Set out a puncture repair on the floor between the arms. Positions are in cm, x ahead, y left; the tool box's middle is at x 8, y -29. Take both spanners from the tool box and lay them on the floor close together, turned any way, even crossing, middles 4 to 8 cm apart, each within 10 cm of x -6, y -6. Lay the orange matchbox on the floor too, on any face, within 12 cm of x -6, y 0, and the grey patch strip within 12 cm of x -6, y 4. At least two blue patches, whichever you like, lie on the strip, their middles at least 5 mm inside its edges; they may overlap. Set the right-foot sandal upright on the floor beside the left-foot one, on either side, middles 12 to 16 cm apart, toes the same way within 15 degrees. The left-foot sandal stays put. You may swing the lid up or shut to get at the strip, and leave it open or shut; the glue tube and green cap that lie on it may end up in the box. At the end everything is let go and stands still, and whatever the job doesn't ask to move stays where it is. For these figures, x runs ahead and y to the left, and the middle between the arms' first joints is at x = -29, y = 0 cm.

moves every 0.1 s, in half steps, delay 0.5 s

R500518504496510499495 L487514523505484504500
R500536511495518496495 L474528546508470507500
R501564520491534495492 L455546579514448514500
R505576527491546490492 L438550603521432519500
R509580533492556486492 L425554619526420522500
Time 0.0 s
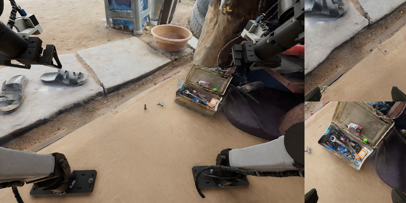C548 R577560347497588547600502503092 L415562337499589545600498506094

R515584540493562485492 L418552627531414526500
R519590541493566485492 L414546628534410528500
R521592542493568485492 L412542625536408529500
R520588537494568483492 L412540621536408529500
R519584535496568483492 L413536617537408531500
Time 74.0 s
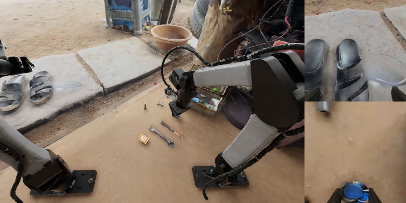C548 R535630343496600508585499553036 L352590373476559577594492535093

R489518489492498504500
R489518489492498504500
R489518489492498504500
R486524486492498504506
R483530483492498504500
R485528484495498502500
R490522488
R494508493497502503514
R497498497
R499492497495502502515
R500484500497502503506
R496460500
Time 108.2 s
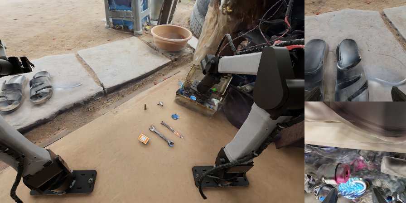C548 R560624366488597520583521449046 L352590373476559577594492535094

R504506508
R504506508
R504506506
R504506508
R504506508
R504506508
R504506508
R504506508
R504506508
R504506506
R504506508
R504506506503500497495
R504506506503500497495
R502506505503500497495
R502506505501500498495
R500506504503500499495
R500506506503500499495
R500506506503500499495
R500506506503500499495
R500504506503500499495
R500504506503500499509
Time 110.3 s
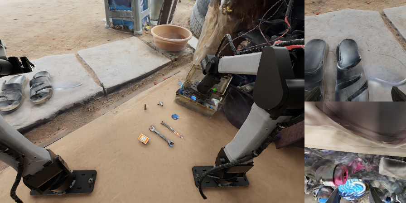C548 R561625366489597520583520448037 L352590373476559577594492535094

R500506506
R500506506
R500504506
R500504506
R500506506
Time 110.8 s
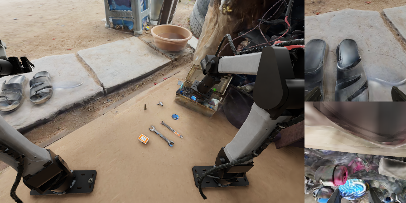C548 R560625366489597520583520448037 L352590373476559577594492535094

R500504506
R500504506
R500504506
R500506506
R500504506
R500504506
R500506506
R499494504
R499482502
R499482502
R499482502
R499482502
R499482502
R499470504
R500460506
R500450506
R500448500
R501438492
R500424489
R500416487
R500412483
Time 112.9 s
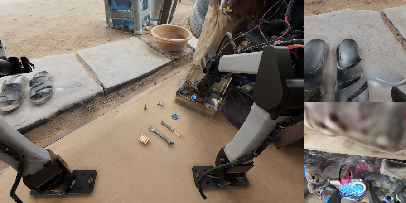C548 R560622368489597522583521449037 L352590373476559577594492535094

R500446470
R501478462
R501492464
R501494468
R499488480
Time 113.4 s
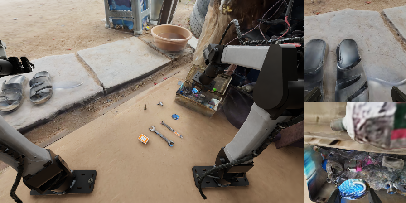C548 R560612370489597522583521449036 L352590373476559577594492535094

R500484483
R500484483
R500484483
R500484483
R500484483
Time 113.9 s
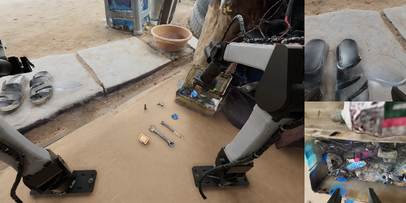C548 R560611368489597521583520449036 L352590373476559577594492535094

R499486485
R498492489
R499498491
R499504491
R498502493
R498502493
R500502494
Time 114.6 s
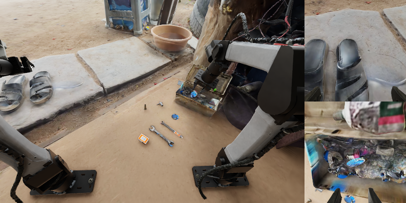C548 R561608367489597523583521449036 L352590373476559577594492535094

R500502496
R498502495
R498502495
R498502495
R498502495
R498502495
R500502496
R500502496
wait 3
R501504498505488493506
R502506501512476485500
